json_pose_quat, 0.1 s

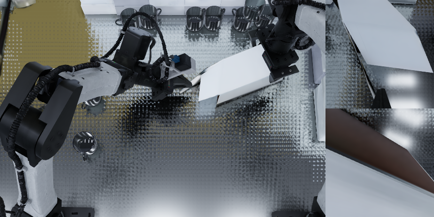R 398 -214 62, -4 8 -100, -93 -36 1, 94. L 346 -12 48, 2 -86 -51, -100 -3 2, 0. Camera -9 16 852, 34 4 -94, 2 -100 -4
{"right": {"position": [0.398, -0.214, 0.062], "rotation": [0.021, -0.823, 0.566, 0.040], "gripper": 0.094}, "left": {"position": [0.346, -0.012, 0.048], "rotation": [0.349, 0.628, -0.602, 0.349], "gripper": 0.000}}

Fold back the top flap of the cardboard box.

{"right": {"position": [0.399, -0.214, 0.063], "rotation": [0.021, -0.821, 0.569, 0.040], "gripper": 0.089}, "left": {"position": [0.344, -0.020, 0.048], "rotation": [0.347, 0.631, -0.599, 0.350]}}
